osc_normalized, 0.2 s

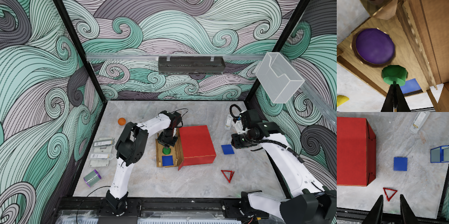R 260 -269 201, 34 4 -94, 13 -99 0, 27. L 308 81 55, -10 6 -99, -41 -91 -2, 5. Camera -122 68 884, 65 1 -76, 1 -100 0

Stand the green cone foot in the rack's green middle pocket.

[0.000, 0.000, 0.000, 0.000, 0.000, 0.000, 0.41, -0.002, -0.002, -0.002, 0.000, 0.000, 0.000, 1.00]
